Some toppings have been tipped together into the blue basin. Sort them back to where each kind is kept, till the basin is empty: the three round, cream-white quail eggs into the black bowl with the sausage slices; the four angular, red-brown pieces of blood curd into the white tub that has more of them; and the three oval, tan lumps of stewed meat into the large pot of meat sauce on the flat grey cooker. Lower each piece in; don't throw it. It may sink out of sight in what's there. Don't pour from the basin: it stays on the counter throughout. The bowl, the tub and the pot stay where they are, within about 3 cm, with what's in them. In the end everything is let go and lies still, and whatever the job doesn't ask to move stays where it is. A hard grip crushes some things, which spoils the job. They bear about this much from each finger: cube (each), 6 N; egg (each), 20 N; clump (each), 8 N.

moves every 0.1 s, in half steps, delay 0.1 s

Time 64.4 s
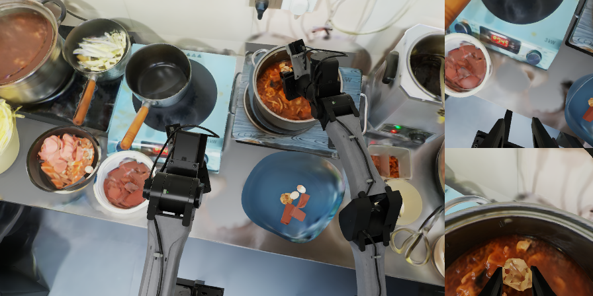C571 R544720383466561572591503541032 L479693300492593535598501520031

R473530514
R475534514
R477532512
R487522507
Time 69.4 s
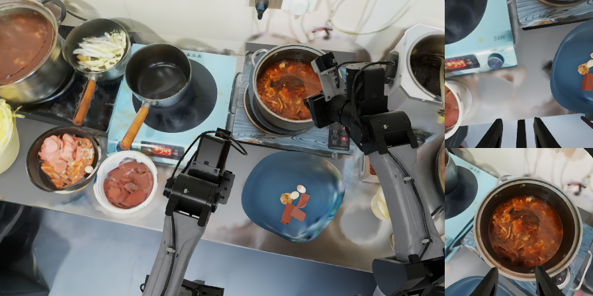C571 R554689346471575560591503541044 L495700300511593535594502466036

R554530433481500492500 L532526497496534498500
R561536420477500492500 L536530497494538499500
R551532437481498492500 L530528497494532499500
R549532437483498493500 L532532497492532499500
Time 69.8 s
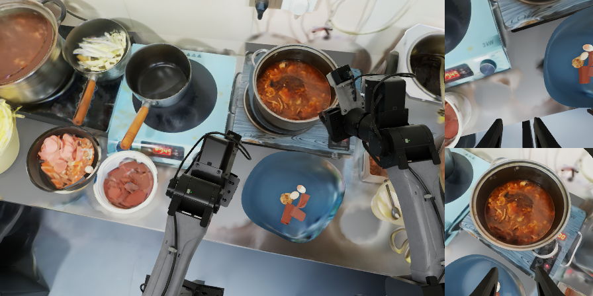C571 R562687337474578557592502539044 L498700300515593534589502454036

R550538433484496495500 L534536497492534499500
R559544422482496496500 L538538497492538499500
R547536440486496497500 L532536497492532499500
R543532440488494499500 L532534497492532499505
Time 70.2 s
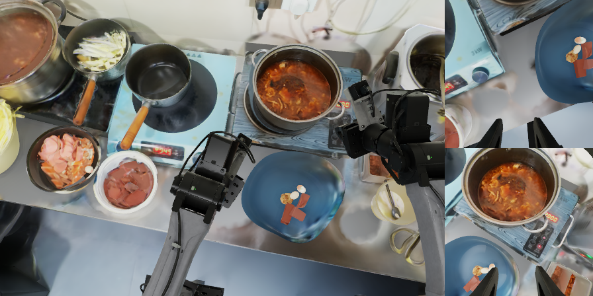C571 R571688327478581555593500537044 L502702300519593531581503442036

R540536436490492501500 L534534497492534499505
R551542425488494501500 L538536495492538499500
R539534442490494503500 L532534495492532499500
R537528442492492503500 L532532495492532499500
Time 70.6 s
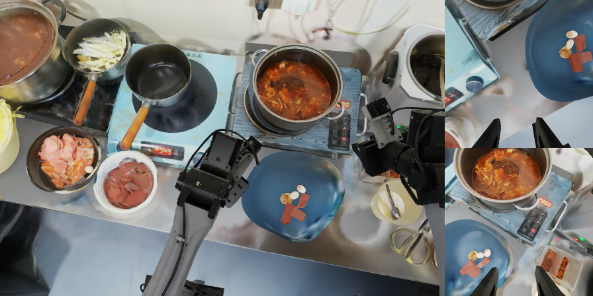C571 R579688318479582554593500537044 L505704300523593528572503431040

R537534438490490503500 L534534495492534499500
R547542425488492503500 L538536495490538499500
R535538439488492505500 L534530495492532497500
R530536437488492505500 L534528495492532497500
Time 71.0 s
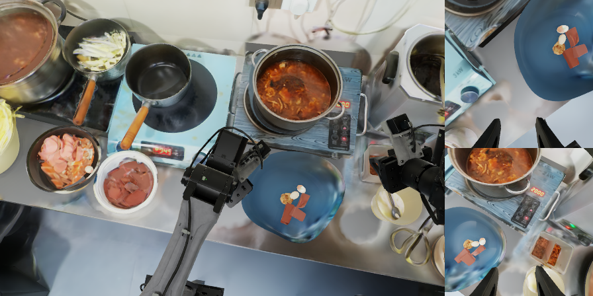C571 R588688309480581555593498536044 L508706299525594523562503422040

R532538435488490505500 L536524495494534497500
R543542424487492507500 L540526494494538497500
R530540437489490507500 L534522495494532497500
R526538435489488507500 L534520497496532496505
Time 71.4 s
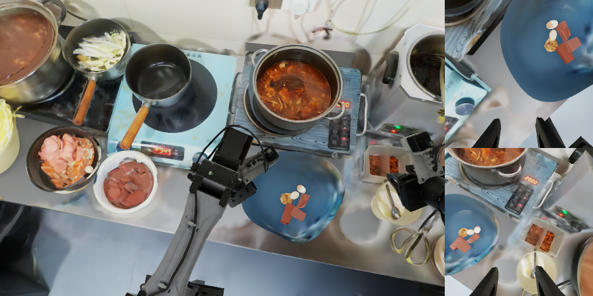C571 R596688300481581555594498535044 L511709299527594518551502414040

R526540431489488509500 L536518499495534494505
R537540422487490509500 L540518498495538494500
R522538436487490509500 L536516499495532494500
R518536436489486511500 L536516499495534494500
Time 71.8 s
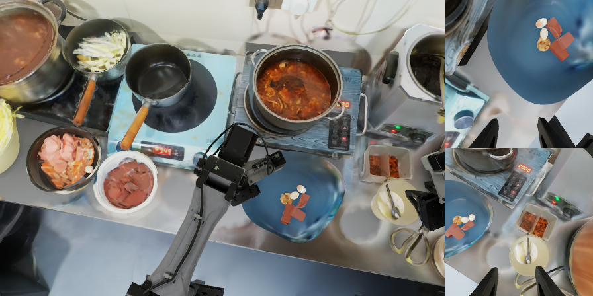C571 R605689291483581555594496535044 L514711299529595514538502408045

R520538432489486513500 L538516497495536494500
R529540423489490513500 L542518496494538497500
R509536443489488513500 L548524494494546497500
R485532465491486515500 L550526494494552497500
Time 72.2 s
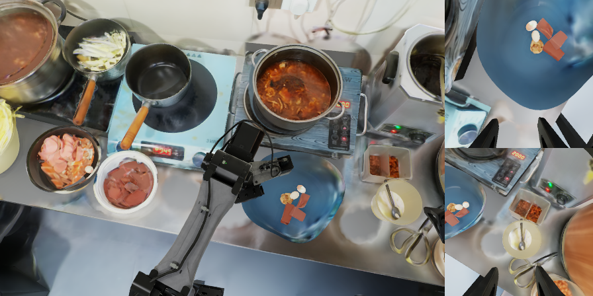C571 R613689282484582555594495534044 L518712299531595510524502403045

R472530482491486517500 L549530492492556497506
R475530488491490517500 L549530490492558497506
R479528490491494517500 L549532486490560497505
R481528490491494517500 L546534480490562499500
